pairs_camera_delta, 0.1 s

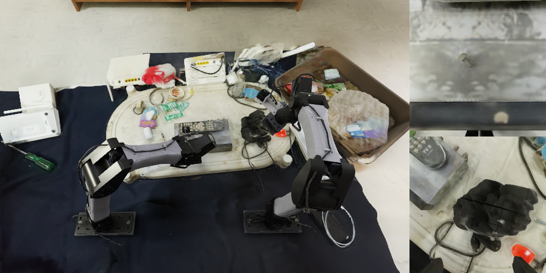R 235 -58 873, -34 12 93, 70 -63 34, 67. L -69 82 962, -6 8 100, 99 -8 6, 3. Camera 916, 1 -46 -89

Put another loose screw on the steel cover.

R: position x=+0 y=+0 z=+0 rotation rx=+0.0 ry=-0.1 rz=+0.0 grip=+1 | L: position x=+3 y=-24 z=-50 rotation rx=+0.5 ry=+0.8 rz=-0.2 grip=-3
